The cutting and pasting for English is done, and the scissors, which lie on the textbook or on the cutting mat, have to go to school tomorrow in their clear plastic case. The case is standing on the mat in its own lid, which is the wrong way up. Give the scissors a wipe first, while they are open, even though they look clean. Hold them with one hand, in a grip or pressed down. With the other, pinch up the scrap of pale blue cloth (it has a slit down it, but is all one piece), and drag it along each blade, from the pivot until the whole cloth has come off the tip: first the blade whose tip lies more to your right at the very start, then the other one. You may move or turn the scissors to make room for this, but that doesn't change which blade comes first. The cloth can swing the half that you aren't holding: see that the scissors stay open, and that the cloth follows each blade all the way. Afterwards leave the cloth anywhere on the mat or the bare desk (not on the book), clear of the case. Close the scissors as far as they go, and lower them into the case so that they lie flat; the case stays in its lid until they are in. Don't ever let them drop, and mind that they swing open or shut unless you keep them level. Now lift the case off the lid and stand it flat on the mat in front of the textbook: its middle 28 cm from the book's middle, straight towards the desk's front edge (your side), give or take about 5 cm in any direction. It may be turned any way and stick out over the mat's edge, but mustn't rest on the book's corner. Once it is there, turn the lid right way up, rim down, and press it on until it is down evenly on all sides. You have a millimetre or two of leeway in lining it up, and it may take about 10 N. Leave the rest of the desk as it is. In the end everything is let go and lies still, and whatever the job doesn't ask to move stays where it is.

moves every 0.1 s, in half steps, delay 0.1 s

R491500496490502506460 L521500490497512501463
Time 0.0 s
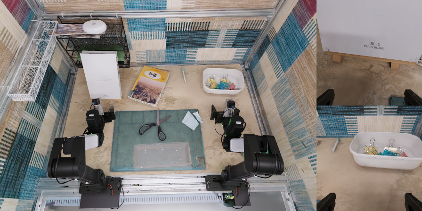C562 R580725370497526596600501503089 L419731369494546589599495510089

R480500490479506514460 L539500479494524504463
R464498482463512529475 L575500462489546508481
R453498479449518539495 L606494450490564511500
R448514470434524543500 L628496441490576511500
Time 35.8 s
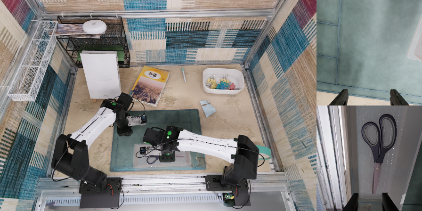C562 R503719300491600500493500600030 L456729336512599501521499402053

R496398453499506520500
R502434474500508513500
R504458488500508509500
R504468497503506508500
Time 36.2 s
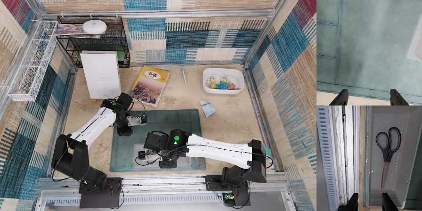C562 R502708293484599498494501600030 L456729336512599501521499402053

R500470500504504509500
R499470502504504509500
R499468502504504509500
R499472502504502509500
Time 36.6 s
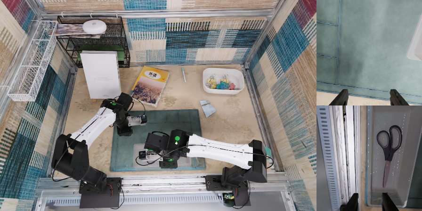C562 R502707292484599498495502600030 L456729336512599501521499402053

R496478503504502506500
R499492502
hold
R499504502
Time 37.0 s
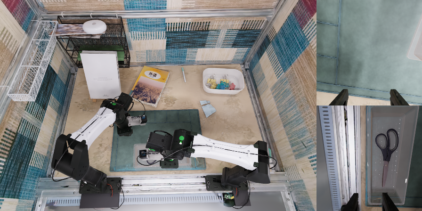C562 R502704292480598499496500600030 L456729336512599501521499402053

R499504502
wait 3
R497522501
R496542500
R492582498500498496500
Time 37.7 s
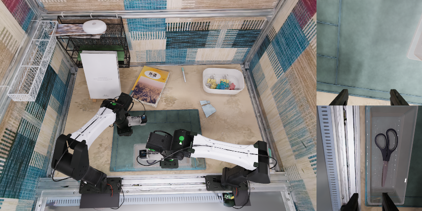C562 R502705292480598500496500600030 L456729336512599501521499402053

R488610496
R481620497
R473620500502500501500
R471602504
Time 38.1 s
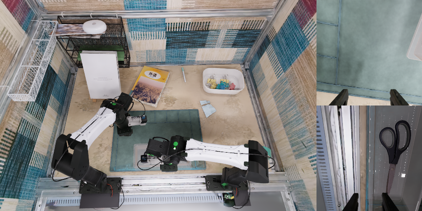C562 R503720291486599498496501600030 L456729336512599501521499402053

R471586504503500508500
R478564504503500508500
R483550503501500507500
R487532503
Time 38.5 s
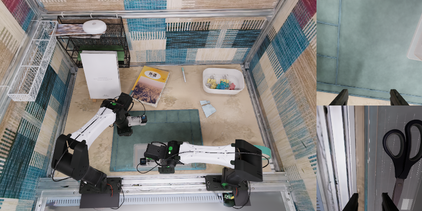C562 R501733291485599499496500600030 L456729336512599501521499402053

R495522502
R497516501
R502516501
R504516500
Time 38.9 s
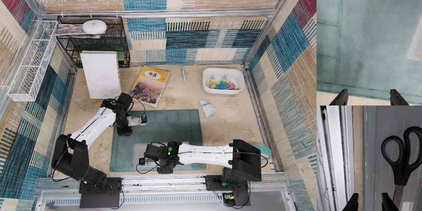C562 R499734292482598500496499600030 L456729336512599501521499402053

R506516501
R504510500
R502504501
hold
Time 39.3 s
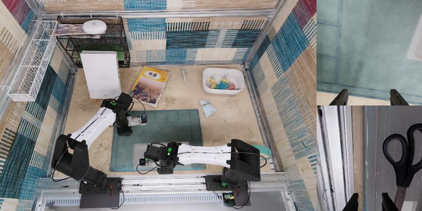C562 R500736291483599499496500600030 L456729336512599501521499402053

hold
hold
R502500501500500500470
R502500501500500500470
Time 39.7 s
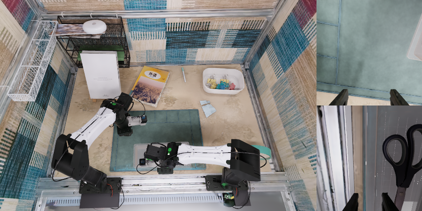C562 R500736292483599500496500600020 L456729336512599501521499402053

R501500498500500500489
R502502496498500499492
R502500496498500499492
R504502497498500499492
R502502496
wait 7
R504494497 L474488503500496500500
R504488497 L450478506500490500500
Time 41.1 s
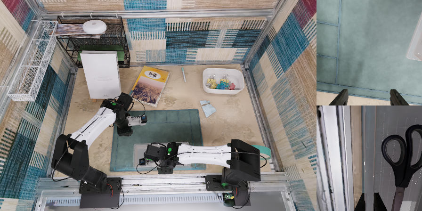C562 R499736292483598500495499600009 L456729336512599501521499402053

R504472497 L405456511500482500500
R502458496 L377434510501478498500
R498440504 L386430505503480499500
R497428510499496502492 L410438497501488498500
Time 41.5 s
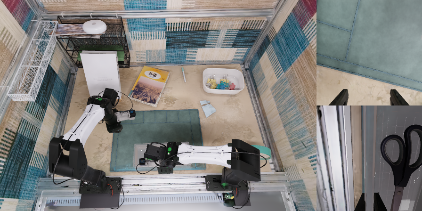C562 R500734292484599500495499600009 L439724340510599503536499407053

R486438547500486504492 L458464486
R479454581504476506492 L487480480496504496500
R473474612504468504492 L503490481497506496500
R471492620505458503492 L505490485497504496500
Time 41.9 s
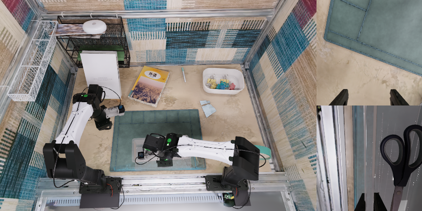C562 R498728300484599500492499600009 L431719341510599504539500408053

R468496618505452503492 L504490488
R465492614504448506492 L505490489
R462488615505448507492 L504490493
R462490615503448508492 L502492496
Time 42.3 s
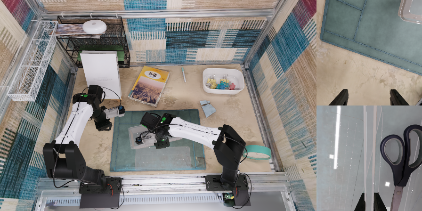C562 R494731321485599499476498597009 L431719339510599502538498408053

R472500591504454506492 L501494498
R479512563502462505492
R489520526500472504492
R486522506497480505492
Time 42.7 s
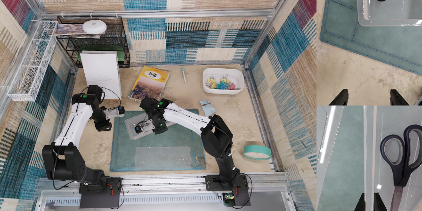C562 R491734338485599498460495592009 L431718339511599503538498407053

R487512500499488506492
R489512499497492505492
R493510496498494504492
R496506496
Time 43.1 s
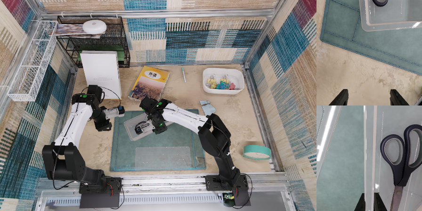C562 R490736338484599498455494589009 L431718339511599503538498407053

R496506494
R498504495
R498504495
R498504495
R500504496
R500504496
R500504496
R500504496
R500504496
R500504496
R500504496497498501522 L499500502500500500468
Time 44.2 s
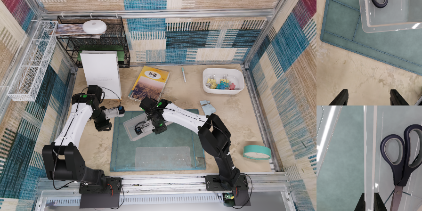C562 R490737338483599498454494589009 L431718339511599503538498407053

R500504496497500501522 L499500502500500500468
R500502496497500501517 L499500502500500500483
hold
R500492504
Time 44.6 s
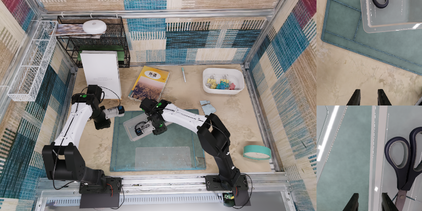C562 R490738337483598495452496588029 L431718339511599503538499408022

R500492504
R500478504
R500462504
R506432505504502504500 L523502494501504498500
R514406507509502509500 L545500487501506498500
R547386508521500526500 L585500473503512499500
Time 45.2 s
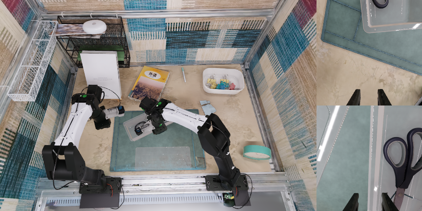C562 R490736337483598495452496588029 L432718339512599503537499407022

R575370511530500542500 L615500462502516496500
R599370516543498553500 L629504453501514498500
R595374525553494560500 L628506454499510497500
R584382529564488559500 L625508455499508497500
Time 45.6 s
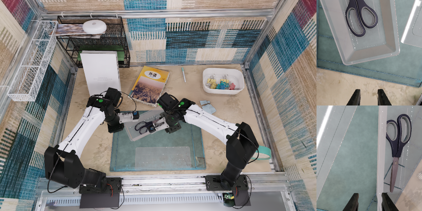C562 R505719336467594507457478587029 L452716333514599503523500403022

R581384530572486554500 L623508459501506498500
R579380530580484547500 L623508463501506498500
R580378531585484540500 L627506470501506498500
R582378528590484530500 L631506476502506496500
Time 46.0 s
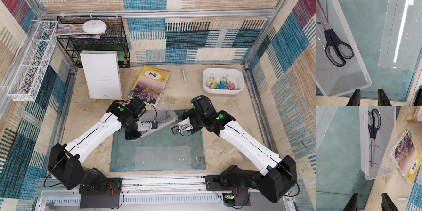C562 R523705339445577534465442574029 L473716324516599500512498401022

R584382524592486521500 L631506476502506496500
R566396520580486513500 L609506479501504498500
R551410514570488508500 L588508486501502498500
R520438510547486505500 L547508495
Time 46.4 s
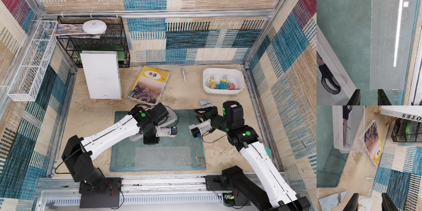C562 R539690342438552559471415545029 L493716319519598499503498400022

R503460504530488504500 L521510502
R492470503519492503500 L507510504
R496476503514496503500 L506510505
R498480504513498502500 L506510505
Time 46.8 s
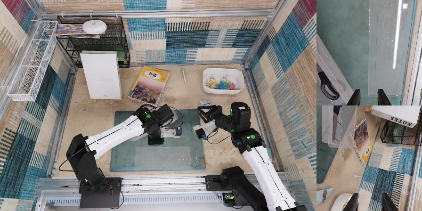C562 R540686342435545561470411534029 L497716318519598499504498400022

R498482504513500502500 L506510505
R501482503510500503500 L504510504
R501486503508500502500 L505506503
R501490503
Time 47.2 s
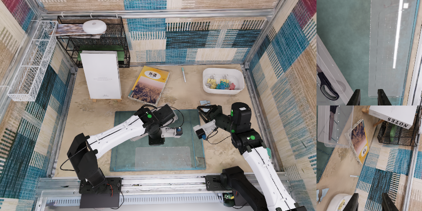C562 R540685343434541562471409529029 L497717319519598499505498400022

R501496503
hold
hold
hold
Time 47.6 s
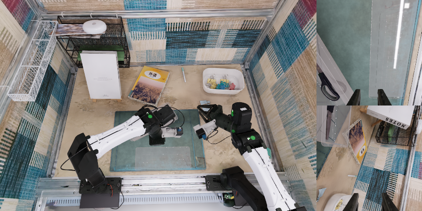C562 R540684343433540563471408528029 L498717319518598500505499400022

L503522499501502503500
L504546500
L509588500500502509500
L508624497498504513500
L512630499498504513500
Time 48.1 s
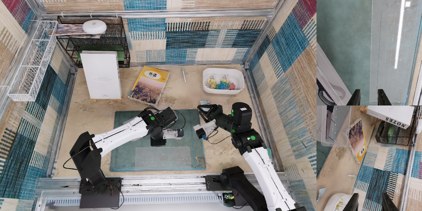C562 R540684343433540563471408528029 L499724319516599500504499400022

L513622502501502507500
L513588506
L511564505
L506540505
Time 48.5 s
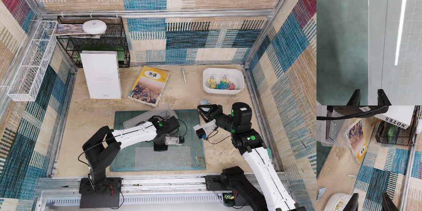C562 R540684343433540563471408528029 L500743319510599498502498400022

L504530502
L498522499
L494516495
L490514493
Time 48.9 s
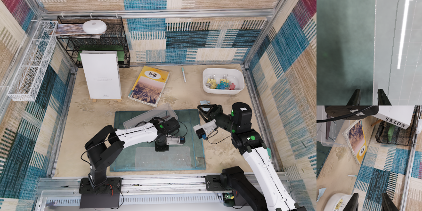C562 R540684343433540563471408528029 L502746320513599500503500400022

L487512491497502505500
L485512490497502505500
L485512490497502505500
L487512491497502505500
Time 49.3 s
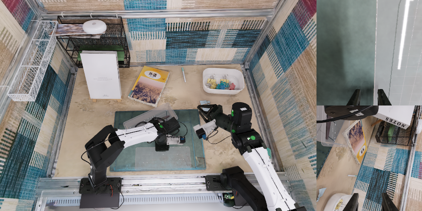C562 R540684343433540563471408528029 L502746320513599500503500400022

L492506494
L497502496
L496502498
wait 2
L498504499
L498510499
L500514500
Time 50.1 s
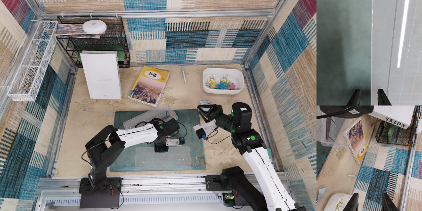C562 R540684343433540563471408528029 L501748319511599500502499400022

L500516500
L500500500
hold
L500498500
L500496500
L502494501
L502492501
L502490501
L502488501
L502488501
L502488501501500498478
L502488501501500498478
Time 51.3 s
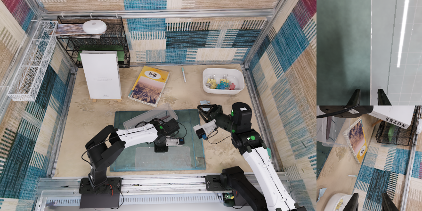C562 R540684343433540563471409528029 L500748319511599499502499400014

L503488504501500498493
L502488505
L502488505
L502490505
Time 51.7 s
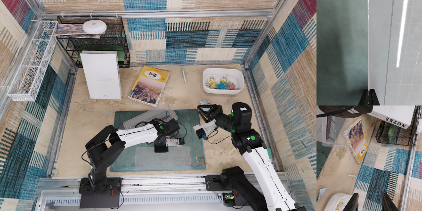C562 R540684343433540563471409528029 L500748318511599499502498400001

L503490504
L504492504
L504492504
L505492503
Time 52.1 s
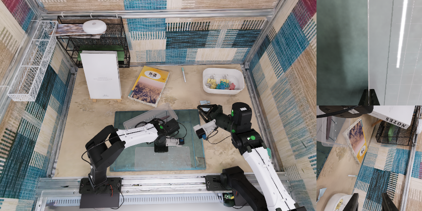C562 R540684343433540563471409528029 L500747319510599499502499400001

L504494502
L504494500
L502496501
hold
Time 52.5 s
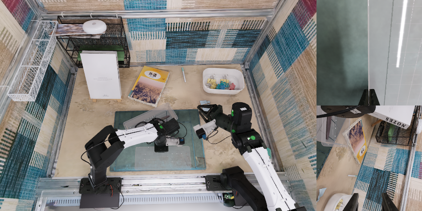C562 R540684343433540563471408528029 L500746319511599499502499400001

hold
hold
R500500500500502500511 L504488497
R500500500500502500511 L504476493
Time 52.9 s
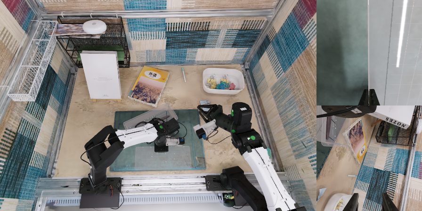C562 R540684343433540563471408528032 L501746319511599500502499400001

R500500500500500500505 L506442487
L506414483
L498402481496492500499
L485406481492484503499
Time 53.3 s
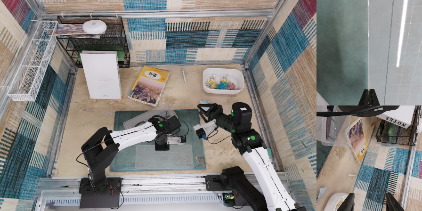C562 R540684343434540563471409528040 L503736319514599501501501400001

L459432488481468502499
L442456496473456500499
R481506479498498499500 L432468502468444497499
R462512463496496498500 L434472507467440495499
